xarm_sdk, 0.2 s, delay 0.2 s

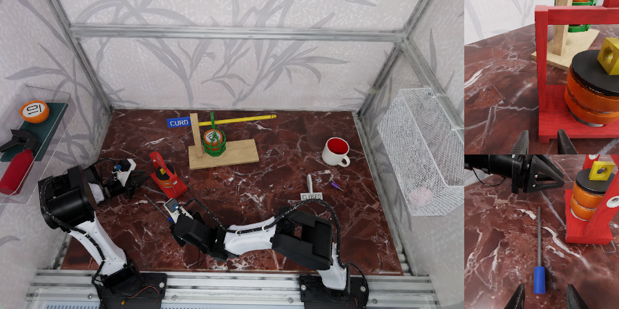R 192 191 79, 58 64 -50, 74 -68 -2, 39. L 368 336 52, 65 -71 -28, -74 -67 -1, 27. Camera -146 6 945, 57 0 -82, 2 -100 1
right.set_servo_cartesian([191.6, 190.6, 78.8, -178.2, -59.7, 45.9])
right.set_gripper_position(350)
left.set_servo_cartesian([368.3, 336.2, 52.5, -178.0, -73.5, -49.4])
left.set_gripper_position(236)

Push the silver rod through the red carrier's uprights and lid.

right.set_servo_cartesian([187.2, 191.0, 59.7, -180.1, -57.6, 48.5])
right.set_gripper_position(359)
left.set_servo_cartesian([366.0, 337.6, 52.9, -180.5, -74.5, -47.3])
left.set_gripper_position(232)
